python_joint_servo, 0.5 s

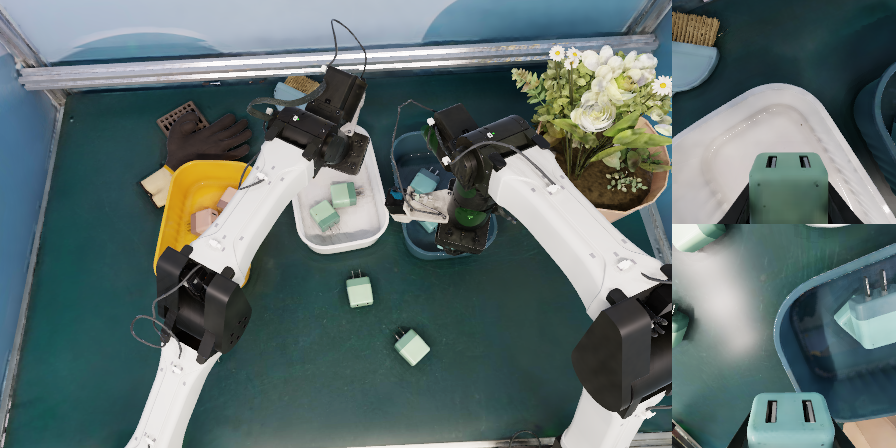R joints 22 114 100 -80 -1 -50, 335 -166 125, -7 0 -100, 95 -32 -6, 41. L joints -31 148 144 -58 -3 -5, 519 -1 100, 44 -20 -88, -42 -91 0, 42. Camera 73 20 847, 38 0 -92, -5 -100 -2
right.servo_j([0.383, 1.995, 1.743, -1.388, -0.026, -0.878])
right.gripper.move(0.041)
left.servo_j([-0.538, 2.589, 2.513, -1.007, -0.058, -0.095])
left.gripper.move(0.042)

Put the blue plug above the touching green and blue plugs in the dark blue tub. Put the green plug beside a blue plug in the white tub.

right.servo_j([0.322, 2.129, 1.907, -1.478, -0.053, -0.584])
right.gripper.move(0.026)
left.servo_j([-0.521, 2.635, 2.309, -0.763, -0.062, -0.098])
left.gripper.move(0.025)
